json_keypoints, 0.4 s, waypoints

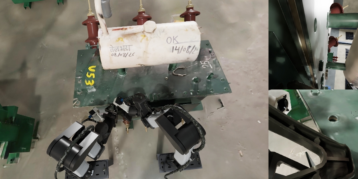R 284 63 -16, 24 86 -46, 92 -35 -19, 27. L 294 68 8, 89 -37 -28, 26 -11 96, 75. Camera 58 -22 803, 38 -2 -92, -10 -100 -1
{"right": {"points": [255.8, -39.3, 38.9, 262.7, 71.8, -11.7, 305.9, 55.1, -20.6]}, "left": {"points": [187.5, 113.2, 41.0, 305.9, 63.3, 53.1, 281.6, 73.6, -38.1]}}

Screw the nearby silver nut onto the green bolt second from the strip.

{"right": {"points": [256.2, -45.6, 43.8, 259.0, 68.0, -1.7, 303.4, 52.7, -11.9]}, "left": {"points": [187.8, 113.0, 41.1, 306.2, 63.1, 53.5, 281.9, 73.4, -37.8]}}
